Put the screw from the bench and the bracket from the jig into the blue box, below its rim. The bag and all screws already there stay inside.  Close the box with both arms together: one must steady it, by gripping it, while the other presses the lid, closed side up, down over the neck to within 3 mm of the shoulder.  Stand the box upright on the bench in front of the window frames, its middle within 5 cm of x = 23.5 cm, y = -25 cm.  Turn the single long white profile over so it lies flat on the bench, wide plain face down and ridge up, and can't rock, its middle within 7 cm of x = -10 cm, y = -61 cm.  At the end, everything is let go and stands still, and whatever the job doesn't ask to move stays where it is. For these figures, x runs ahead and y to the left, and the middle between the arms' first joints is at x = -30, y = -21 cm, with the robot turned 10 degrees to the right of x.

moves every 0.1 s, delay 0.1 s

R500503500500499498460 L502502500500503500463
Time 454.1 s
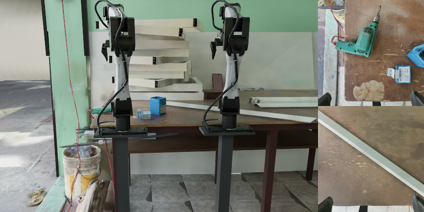C512 R584512593494588548600502508092 L447513584498587550600498508092

R501506500500498497460 L503505499499505501463
R502512499501496493480 L507510498499512501483
R502515499503494489500 L511513498500518502500
R503518496503492485500 L516515498500524502500
R505519494503491483500 L518513496501527502500
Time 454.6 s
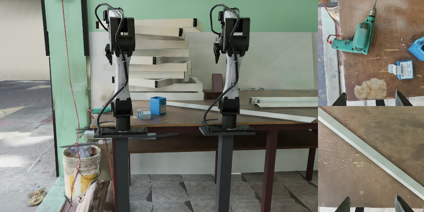C512 R583518593497588547599497512050 L448519583502589546600499499055

R507521494503491481500 L520513497502528502500
R508523495503490480500 L521514497502529502500
R508523495503490479500 L521514497502530502500
R509523495502490479500 L522514497502531502500
R509523495502491479500 L522514498502531502500
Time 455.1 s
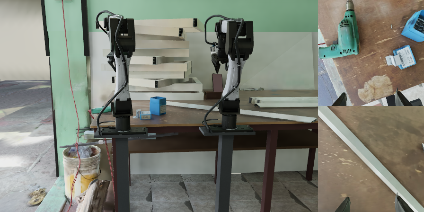C512 R584531592510586550593474526050 L454529581514591539593500464055

R509523496502491479500 L522514497502531502500
R509523496502491479500 L521514498502531502500
R510522496503491479500 L521515498502530502500
R510522495503490478500 L521516498501530501500
R509522495502490478500 L521518498500530501500
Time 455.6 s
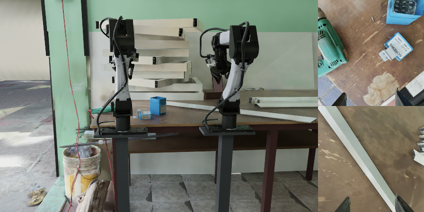C512 R585543591522580556580452537050 L461536579523593530575502434055

R509522495502490478500 L520519499500530501500
R509522496501491479500 L520520499500530501500
R509522496501491479500 L520519498500530500500
R509522497502491478500 L520519498500530500500
R509523496502491478500 L520520498500530500500
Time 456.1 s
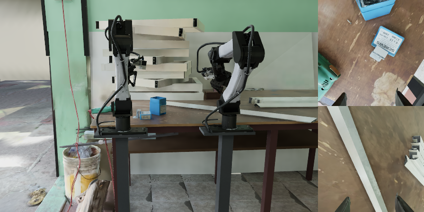C512 R586555590532572562560434545050 L467545578528594517548501412055

R509523495501491478500 L520520498499529500500
R509522497500492480500 L520520497499529500500
R510522499500493482500 L519520498499529500500
R510521502500495485500 L517522499499526500500
R510521502499496488500 L515523500500523500500
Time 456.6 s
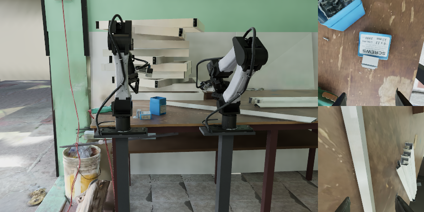C512 R588565591539561569539421548050 L473554576530595503515499401055

R508514501498498491500 L510516499500516500500
R508510501497499494500 L507514500500511500500
R507506503499500496500 L505513503501507500500
R507506503 L504514503500505500500
R505507502 L504512501499504500500
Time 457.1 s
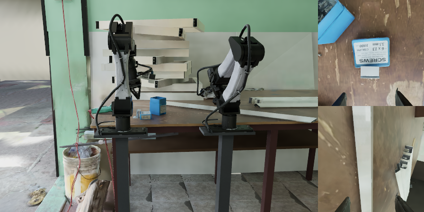C512 R589570592541560569532420551050 L475560577530595500503499400055

R504505502 L504510502500503500500
R503504502 L504508501
R503504502 L503508501
R503504503 L503508501
R503505503 L504509502
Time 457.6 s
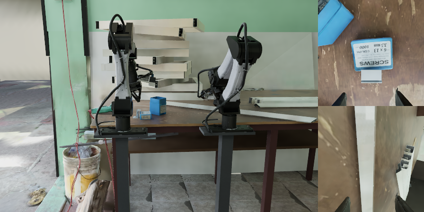C512 R590573593542560568531420551050 L476564577530596500502499400055

R502503502 L504506501
R501502500 L504504500
L503502500
L503502500
L503502500
L503502500
L503501500
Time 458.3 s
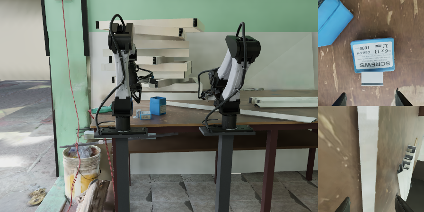C512 R591574593542560568531420552050 L476565578530596499501499400055

L503501500
L502501500
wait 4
R501500502 L502503500
R502501503 L502506500
R504505506 L502513498499500498500
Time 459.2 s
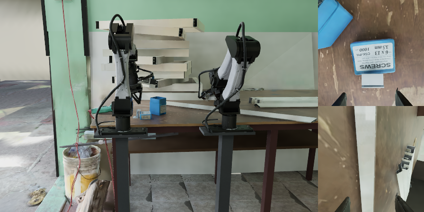C512 R591573594541559569532419550050 L476566578530596499500499400055

R506510509 L503519497
R507513510498500500500 L503521496498500498500
R507514511 L504520497498500497500
R506513510 L504515498499500497500
R506512510 L504510498
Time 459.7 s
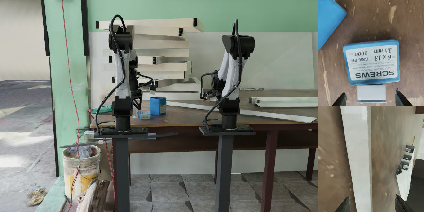C512 R595576598543558569533419548050 L477575577530595498500498400055

R505509511 L503506498
R504507511 L503504499
R503505512 L503504500
R502502513 L503504500
R502500513 L503503500
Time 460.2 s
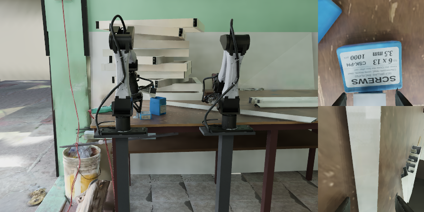C512 R597581600542560568533420551050 L477578577530595498499498400055

R502499514 L503501499
R501499513 L503500500
R501499511 L503499500
R500499508 L503499500
R499499507 L503499500
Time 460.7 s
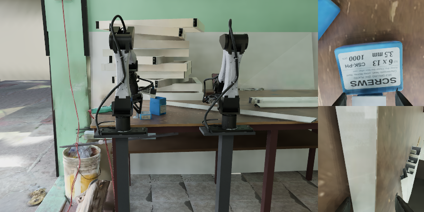C512 R598581602543559568532420550050 L477579577530595498499498400055

R499499507500500500460 L503499500499500498467
R499499507500500500460 L503499500499500498467
R499497507501500500482 L502499500499499498485
R500496507501500500485 L502499500500499498485
R500497507501500500485 L502499500500500498485
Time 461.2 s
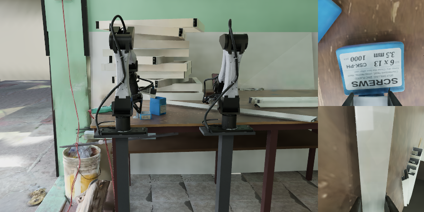C512 R598582602542560568532420551025 L477579577530595498499499400037

R499497507501500500485 L502499499
R499493506500500501490 L502495499
R498489505498500502490 L502490499
R497477502494500504490 L503484501
R496466500492500506490 L503478501500499499490
R497460501492500507490 L503468502
R499456505493500507490 L504459503500497499490
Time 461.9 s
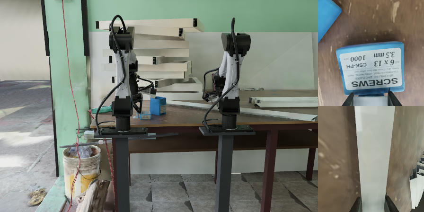C512 R597578597537575555539433564025 L477579577530595498499498400037

R503462507493500509490 L506451506501495500490
R505468509493501511490 L507443508502492500490
R507476509491500512490 L509445510504488500489
R507484507489499512490 L509462518505485501489
R500500500500500500490 L500500500500500500489
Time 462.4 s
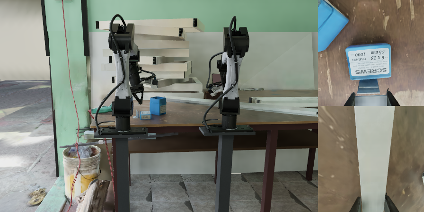C512 R600572594526590535550456575025 L479565577529596495505494400033

R500500500500500500490 L500500500500500500490
R500499496 L499501497
R502495500 L499496501
R502491508 L499496502
R502491508 L499496502
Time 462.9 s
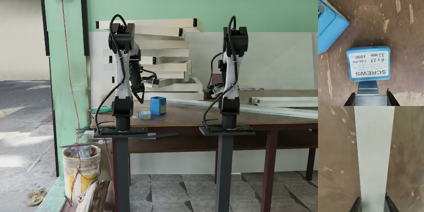C512 R599574591525591533549458576025 L480566577529596495504493400033

R502491508 L499497501
R502491508 L500497500
R502491508 L500497500500500500490
R502491508 L500497500
R502493506 L500497500
R501497503 L500497500
L500497500
L500497500
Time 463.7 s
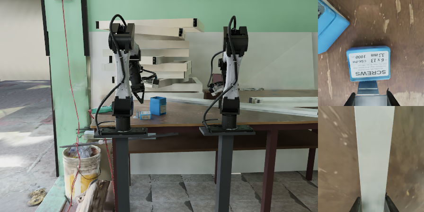C512 R599572593526590535549456575025 L480566577529596495504493400033

L500497500
L500497500
L500497501
L500497502
L500497502
L500497503
L500497503
L500497503
L500497503
R500498500 L500497503
R500494500 L500497503
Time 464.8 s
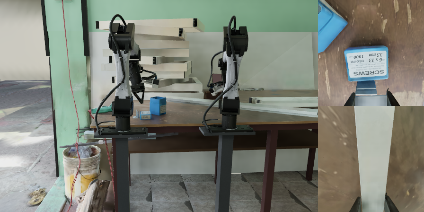C512 R600572593526590535550457575025 L480566576528596494504492400033

R500492501 L500497503
R500494501 L500498503
R500496501 L500498502
R500498500
R500498500
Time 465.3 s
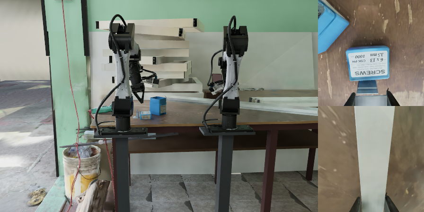C512 R600571594526590534550457575025 L480565577529596494504493400033

R500498500
R500498500
R500498500
R500498500
R500498500
R500498500
R500498500
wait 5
R501499499497500502490 L501498501500499500490
R502497498495500504490 L502496502500497501490
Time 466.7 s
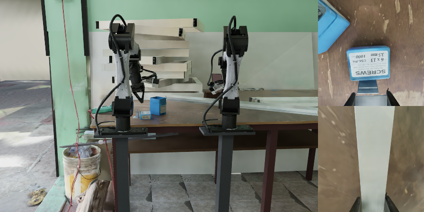C512 R600570593526590534550457575025 L480565577529596494504493400033

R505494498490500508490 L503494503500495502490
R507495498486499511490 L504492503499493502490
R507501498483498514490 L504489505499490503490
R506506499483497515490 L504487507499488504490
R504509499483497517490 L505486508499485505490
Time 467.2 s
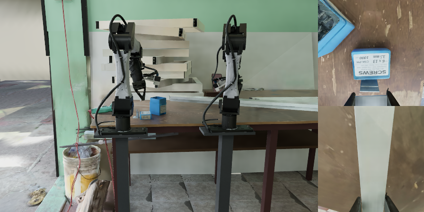C512 R604567590518597516556476579025 L482562578528596496508493401028

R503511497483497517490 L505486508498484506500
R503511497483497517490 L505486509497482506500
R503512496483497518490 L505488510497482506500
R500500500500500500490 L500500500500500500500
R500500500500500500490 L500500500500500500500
